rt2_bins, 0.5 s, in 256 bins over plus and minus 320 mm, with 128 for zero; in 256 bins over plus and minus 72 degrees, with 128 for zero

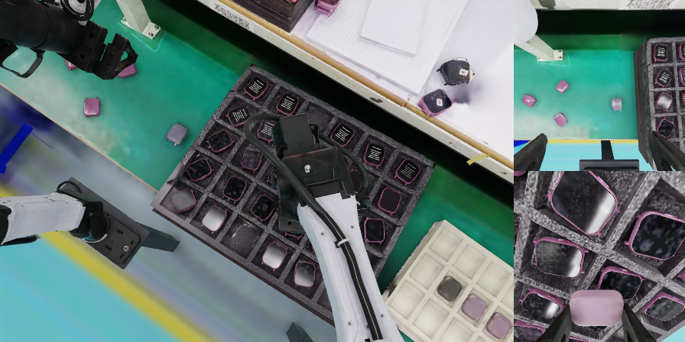R 247 -39 138, -1 -1 -100, -86 -51 1, 44. L 273 345 307, 48 1 -88, 0 -100 -1, 92. Camera 118 -42 825, 21 14 -97, 56 -83 0

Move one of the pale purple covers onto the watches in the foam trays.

0 129 129 128 128 128 128 151 128 128 128 128 128 128 0
